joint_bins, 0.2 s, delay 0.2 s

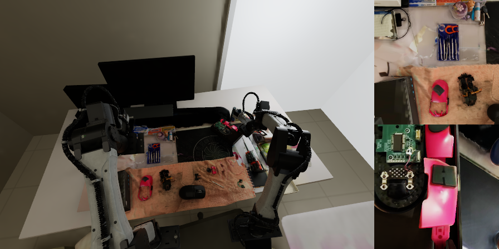R joints -16 119 88 -41 -23 -49, 459 -273 55, 38 30 -87, 60 -80 -2, 11. L joints 13 77 98 -84 6 12, 270 258 299, 46 1 -89, 0 -100 -1, 94. Camera -49 63 804, 62 -4 -79, -9 -100 -2

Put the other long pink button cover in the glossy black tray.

128 128 128 128 128 129 70 128 128 128 128 128 128 255
